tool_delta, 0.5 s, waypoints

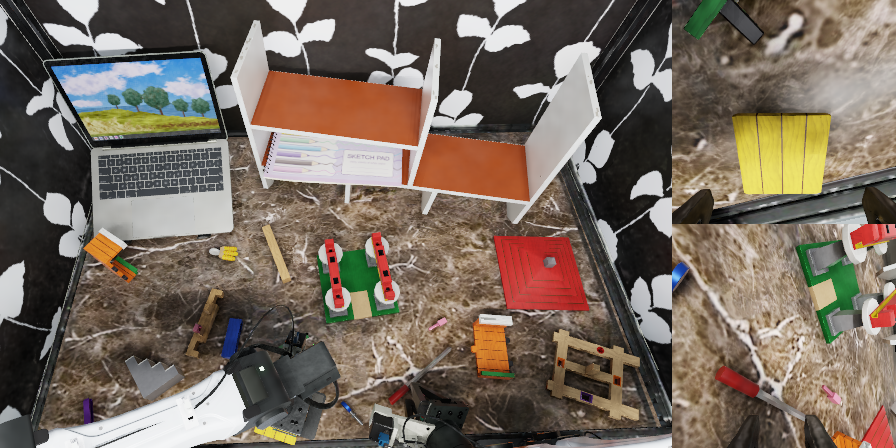R 134 741 84, -29 66 69, 26 -64 72, 31. L -88 763 70, 2 100 2, 96 -1 -27, 96. Camera 818, 0 87 49, 100 -1 0

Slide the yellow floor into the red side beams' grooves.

R500500500500500500501 L493496506501498501501
